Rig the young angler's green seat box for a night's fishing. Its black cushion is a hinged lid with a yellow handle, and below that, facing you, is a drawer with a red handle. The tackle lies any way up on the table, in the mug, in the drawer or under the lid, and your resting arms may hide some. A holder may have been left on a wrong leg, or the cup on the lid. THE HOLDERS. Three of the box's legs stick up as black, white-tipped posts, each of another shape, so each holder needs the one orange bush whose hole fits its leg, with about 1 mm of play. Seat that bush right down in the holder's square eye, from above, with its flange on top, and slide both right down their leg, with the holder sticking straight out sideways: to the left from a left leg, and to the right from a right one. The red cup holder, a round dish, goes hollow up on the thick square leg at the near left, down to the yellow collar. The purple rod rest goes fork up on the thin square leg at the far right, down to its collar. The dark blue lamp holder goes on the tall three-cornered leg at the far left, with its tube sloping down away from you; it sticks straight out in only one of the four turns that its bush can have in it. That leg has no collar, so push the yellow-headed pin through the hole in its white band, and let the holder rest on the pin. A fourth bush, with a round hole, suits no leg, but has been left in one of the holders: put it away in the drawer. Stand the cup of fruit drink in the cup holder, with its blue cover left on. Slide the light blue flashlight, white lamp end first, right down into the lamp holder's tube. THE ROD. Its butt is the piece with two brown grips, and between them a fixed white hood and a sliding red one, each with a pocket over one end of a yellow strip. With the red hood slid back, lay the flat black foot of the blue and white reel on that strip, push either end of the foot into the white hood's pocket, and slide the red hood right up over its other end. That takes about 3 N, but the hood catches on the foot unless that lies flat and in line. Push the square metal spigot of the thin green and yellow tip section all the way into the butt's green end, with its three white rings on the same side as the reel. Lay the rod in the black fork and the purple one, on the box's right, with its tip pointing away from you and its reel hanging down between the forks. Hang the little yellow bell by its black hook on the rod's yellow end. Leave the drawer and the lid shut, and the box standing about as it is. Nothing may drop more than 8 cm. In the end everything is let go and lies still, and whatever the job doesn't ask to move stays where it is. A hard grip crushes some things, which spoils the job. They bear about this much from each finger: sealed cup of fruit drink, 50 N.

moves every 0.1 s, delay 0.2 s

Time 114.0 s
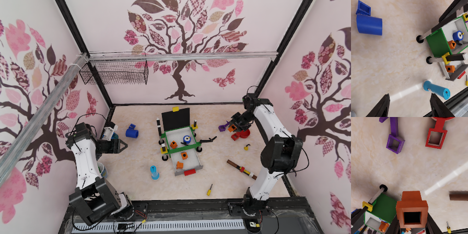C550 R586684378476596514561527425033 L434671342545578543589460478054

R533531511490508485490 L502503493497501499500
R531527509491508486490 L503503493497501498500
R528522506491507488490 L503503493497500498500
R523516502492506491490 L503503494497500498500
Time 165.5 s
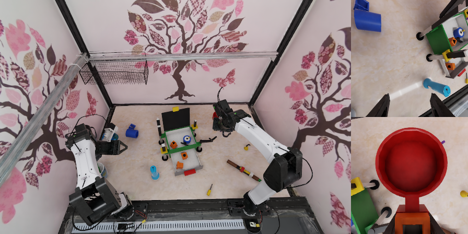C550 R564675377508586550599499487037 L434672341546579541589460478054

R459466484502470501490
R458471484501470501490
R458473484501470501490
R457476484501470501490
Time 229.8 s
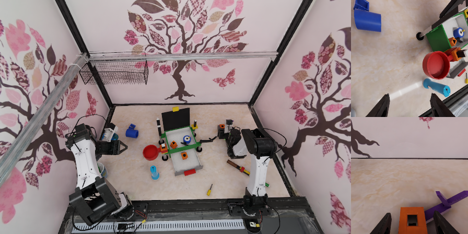C550 R584712407492524597600500508061 L434672341546579541589460478054

R501496485
R502491472501500500500
R502487474
R502482481501500500500
R502483485497500499500
R501488485493500499500
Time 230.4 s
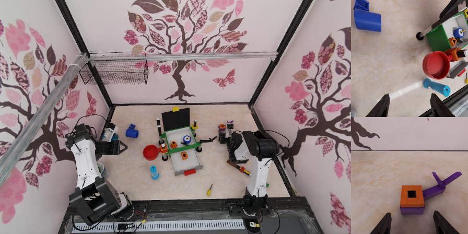C550 R584714398492528596600500508061 L434672341546579541589460478054

R501495486490500499500
R501500490488500499500
R502503490486500498500
R501500492486500498500
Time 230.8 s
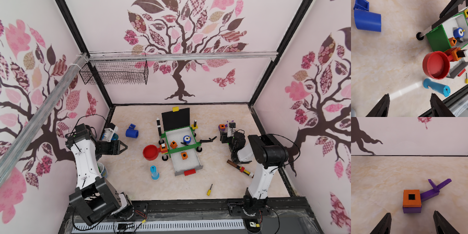C550 R585707395492528596600500508061 L434672341546579541589460478054

R500496494488500498500
R500495495488500498500
R501495495488500498500
R502502499490500498500
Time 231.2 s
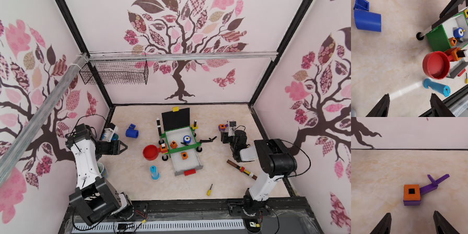C550 R585705392493538592600500508061 L434672341546579541589460478054

R501507504492500498500
R500511506494500499500
R500511508495500499500
R500512508495500499500
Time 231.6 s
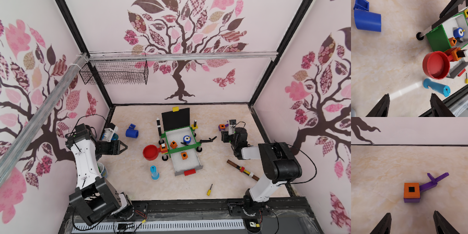C550 R585704392493545589600500508061 L434672341546579541589460478054

R500511509496500499500
R499509510496500499500
R500507508497500499500
R500505506
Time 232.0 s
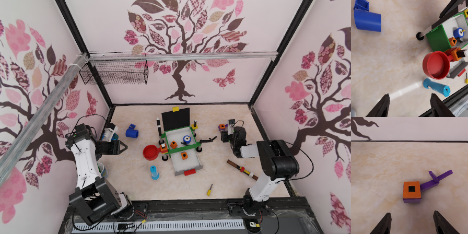C550 R585707393493547588600500508061 L434672341546579541589460478054

R501504504
R500503504
R500503504
R500503504
R501503503
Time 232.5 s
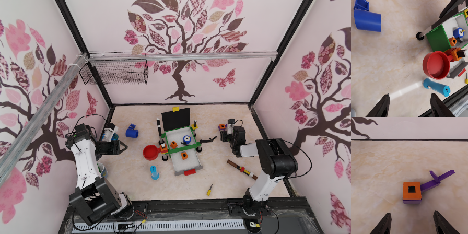C550 R585708394493548587600500508061 L434672341546579541589460478054

R501502501
hold
hold
hold
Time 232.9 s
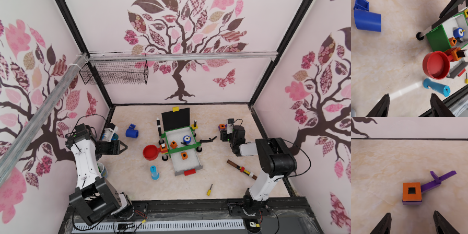C550 R585709395493549587600500508061 L434672341546579541589460478054

hold
hold
R499503511
R498506519502500500500
R499507519
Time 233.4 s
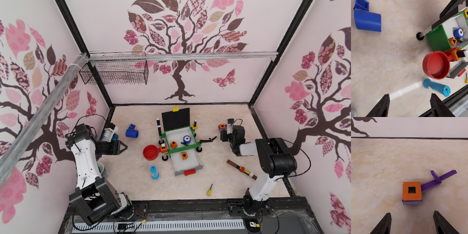C550 R585709395493550586600499509061 L434672341546579541589460478054

R499506516
R499502514
R499500516503500500500
R499500514
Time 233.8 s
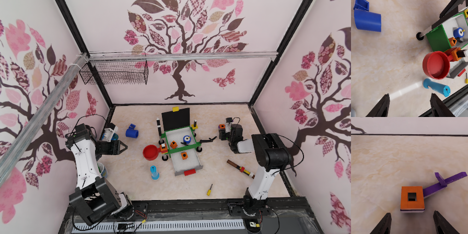C550 R584713400493551586600499509061 L434672341546579541589460478054

R500500511
R500501509
R500502509
R499501510
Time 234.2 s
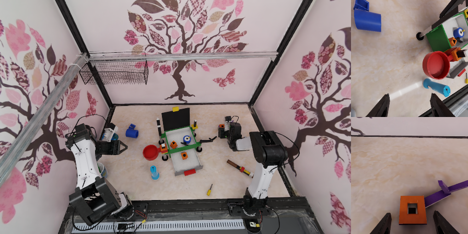C550 R584714404493551586600499509061 L434672341546579541589460478054

R499500509
R499498507
R500497504
R500496503
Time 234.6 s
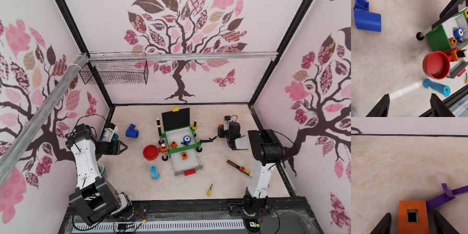C550 R584716406493551586600499509061 L434672341546579541589460478054

R500496503
R500496503
R500496503
R500497502
R500498501
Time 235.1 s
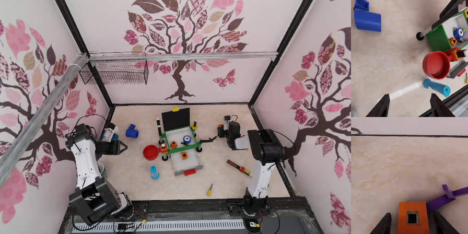C550 R584716407493551586600499509061 L434672341546579541589460478054

hold
hold
hold
hold
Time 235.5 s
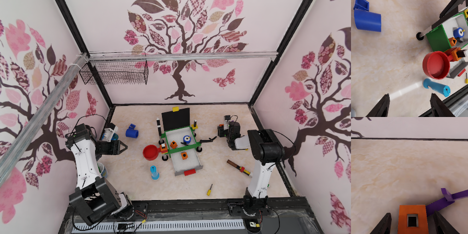C550 R584715407493549587600499509061 L434672341546579541589460478054

R500502499
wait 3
R500501499499501500460
R500501499499501500460
R500501499499501500460
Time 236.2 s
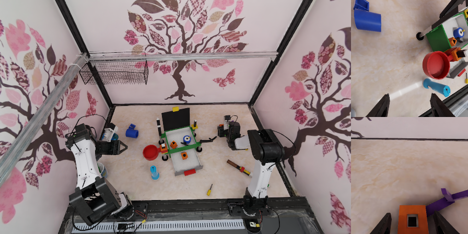C550 R584715407493549587600499509051 L434672341546579541589460478054

R500501499499501500464
R501501499499501500464
R501501499499501500464
hold
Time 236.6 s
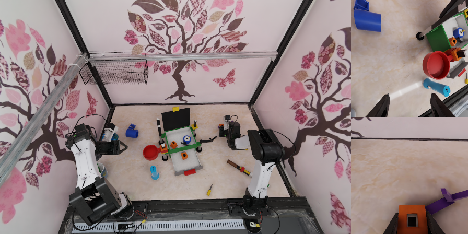C550 R584715407493549587600499508036 L434672341546579541589460478054

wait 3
R500486499
R499471498
R491453495500499501490
R481435495502498503490
R474422497505497503490
R473421497505497503490
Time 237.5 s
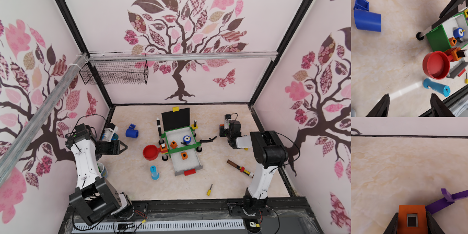C550 R583711405495553584600499507036 L434672341546579541589460478054

R476430494503497502490
R479439492
R474444489499497501490
R468445487500497501490
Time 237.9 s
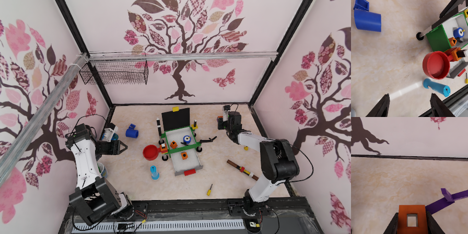C550 R575688405491549587599500511036 L434672341546579541589460478054

R464452486501496501490
R463459486502496502490
R466466487502497502490
R465471489502498502490
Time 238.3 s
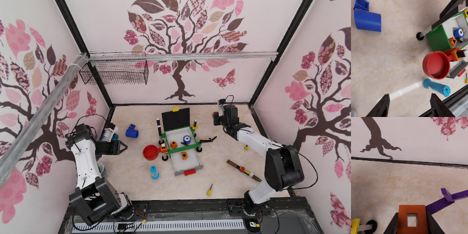C550 R563675401487551585599499516036 L434672341546579541589460478054

R462472491502497502490
R463473493503497502490
R463474494503497502490
R463477494502498501490
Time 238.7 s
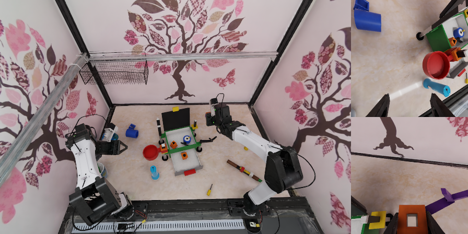C550 R551670397483553583598499521036 L434672341546579541589460478054

R463479494502498501490
R465484496503498501490
R471489498504498502490
R480492501504499502490
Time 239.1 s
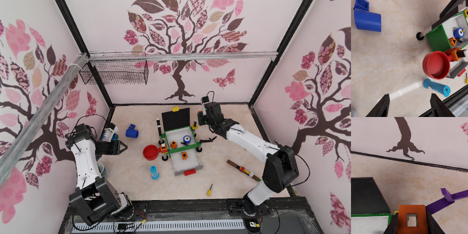C550 R538665394479553582597498525036 L434672341546579541589460478054

R489498503503500502490
R495499505504501503490
R497500505504501503490
R497502504504500503490
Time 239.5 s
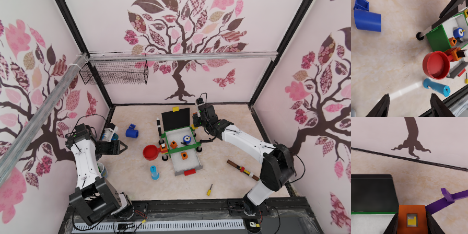C550 R532666392479554582596497527036 L434672341546579541589460478054

R496505504503500503490
R496505504503500503490
R496503504503500503490
R495502505505500504490
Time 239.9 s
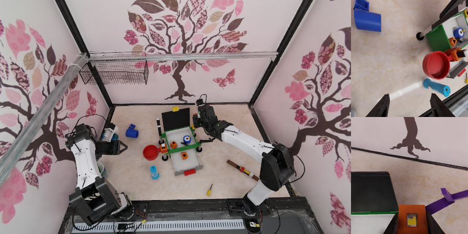C550 R533668392480554582596497526036 L434672341546579541589460478054

R494500506506500505490
R494498506506499504490
R494496506505499504490
R494494505505499504490
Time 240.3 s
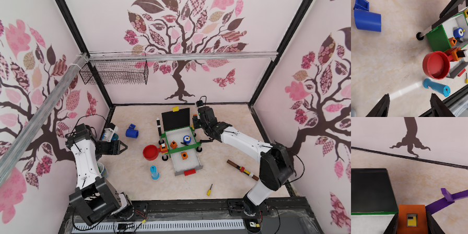C550 R533671393480553582597497526036 L434672341546579541589460478054

R494494504504499503490
R495495504504499503490
R495496504504499503490
R496497503503499503490
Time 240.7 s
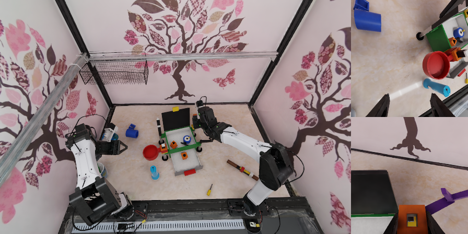C550 R532670393479552583597498526036 L434672341546579541589460478054

R497498502
R497498501
R498499500
hold
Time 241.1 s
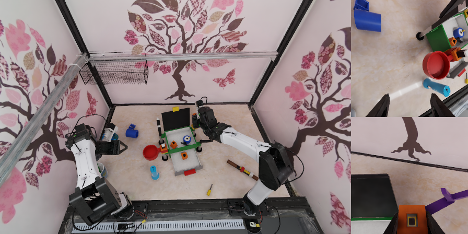C550 R532670394478549584597499526036 L434672341546579541589460478054

hold
hold
hold
hold
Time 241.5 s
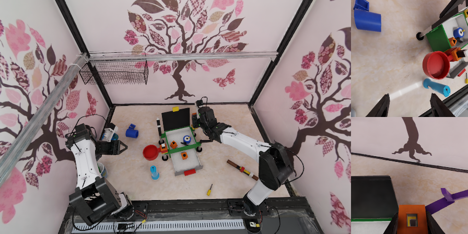C550 R531669394477548584596499526036 L434672341546579541589460478054

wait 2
R503507501499500500490
R506512502498500501490
R506515502
R504512503
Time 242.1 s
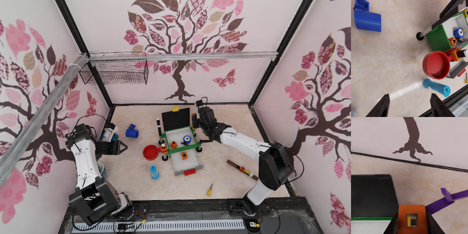C550 R531670394476549584596500527036 L434672341546579541589460478054

R506505506
R508500507
R507495504502502502490
R505491500502502502490
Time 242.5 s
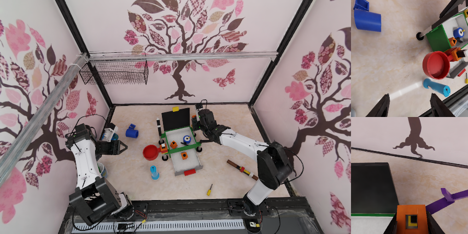C550 R531675393475551583596500528036 L434672341546579541589460478054

R500493498
R496493497
R495491501502502501490
R493488504503501501490
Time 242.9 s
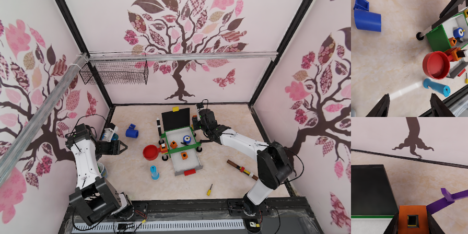C550 R532675394475550583596501527036 L434672341546579541589460478054

R496489506
R499489508
R503490508
R506491507502500501490
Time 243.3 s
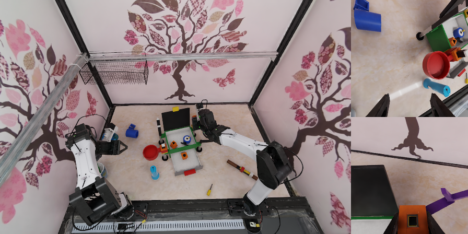C550 R532675394477550583596501526036 L434672341546579541589460478054

R506489504
R508487501503500501490
R504488499503500500490
R500489499503500500490
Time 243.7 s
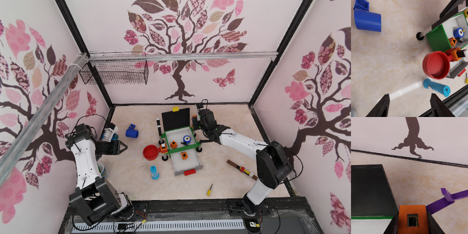C550 R532675394476550583596502527036 L434672341546579541589460478054

R499487499503500500490
R500487500504501501490
R501487501504501501490
R501490500503501500490
R501493500
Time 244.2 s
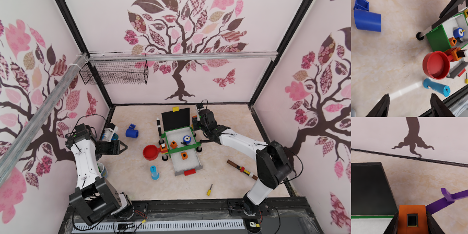C550 R532676394476551583596502527036 L434672341546579541589460478054

R500497499501502499490
R500498499
R500497500
R500497500
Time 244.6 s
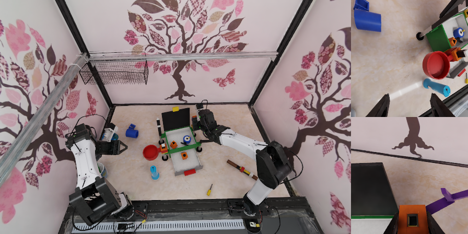C550 R532676394476550583596501527036 L434672341546579541589460478054

R500497500
R500497500
R500497500
R500497500
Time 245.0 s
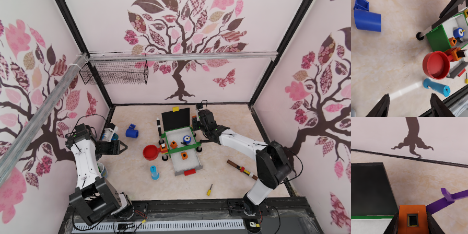C550 R532676394477550583596501527036 L434672341546579541589460478054

R501498500
R500497501
R500498501
R500498500
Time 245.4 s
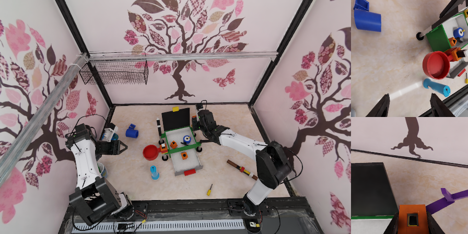C550 R532675394477550584597500526036 L434672341546579541589460478054

R500497500
R500498501
R501498501
R500498501
R500498500
R500498501
R500498501
R500498500
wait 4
R501502500
R501505500
R501508500
R501509499
R501512499
R501515499
R501516499
R501517499499499500490
R501519500
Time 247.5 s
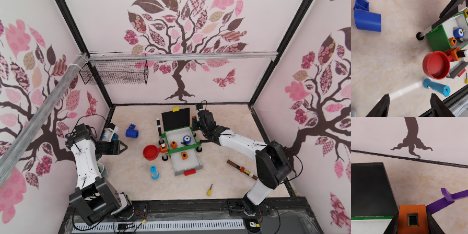C550 R532676394477549584597500526036 L434672341546579541589460478054

R501518500
R501520499
R501520499
R501518499
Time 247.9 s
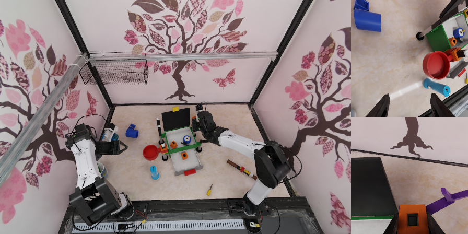C550 R532678394478549584597500526036 L434672341546579541589460478054

R501518500
R501518500
R501518499
R502519499499498501490
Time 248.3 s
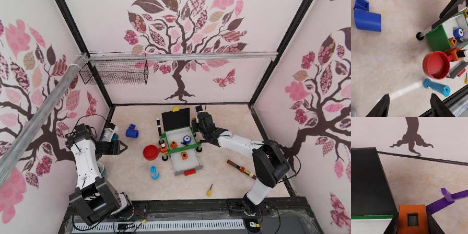C550 R532680394478550584597500526036 L434672341546579541589460478054

R502520499
R501518499
R500518499
R500519499
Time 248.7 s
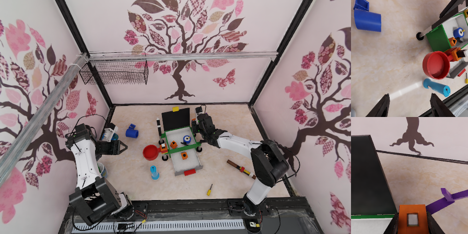C550 R532683394477549584597501526036 L434672341546579541589460478054

R501519499
R501520499
R501520498
R501518498
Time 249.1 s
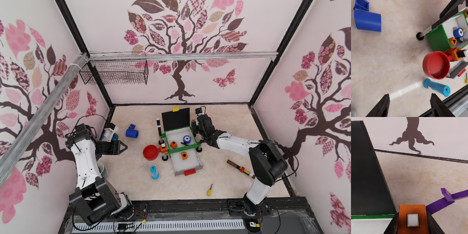C550 R532685394477549584597501526036 L434672341546579541589460478054

R501519498
R501519499
R501518498
R501516498
